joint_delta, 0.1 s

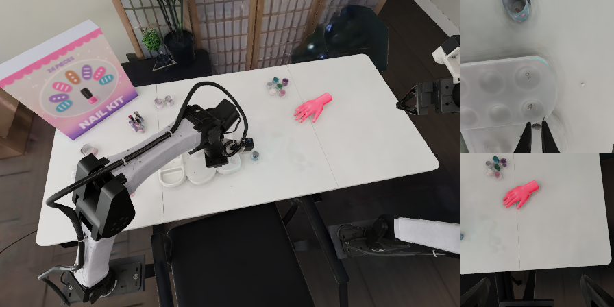R joints -14 76 100 -85 -6 -10, 269 -445 326, 49 0 -87, -2 -100 -1, 92. L joints -49 131 114 -66 7 41, 302 30 75, 1 -17 -98, -100 0 -1, 9. Camera 14 39 724, 43 -6 -90, -14 -99 0

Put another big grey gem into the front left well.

L504515502498501504497
